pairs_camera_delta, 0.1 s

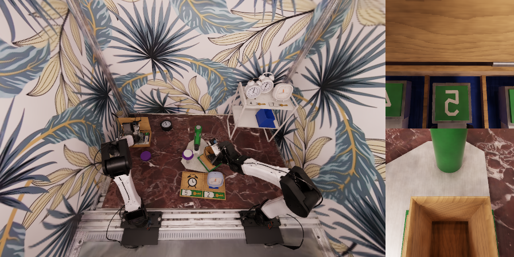R 121 159 891, -43 -2 90, 82 -44 38, 53. L -382 67 1036, -7 1 100, 100 -5 7, 20. Camera 887, 3 -62 -79

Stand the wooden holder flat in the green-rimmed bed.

R: position x=-2 y=+4 z=+7 rotation rx=+1.4 ry=-0.8 rz=+0.7 grip=-15 | L: position x=+0 y=+0 z=+0 grip=-14
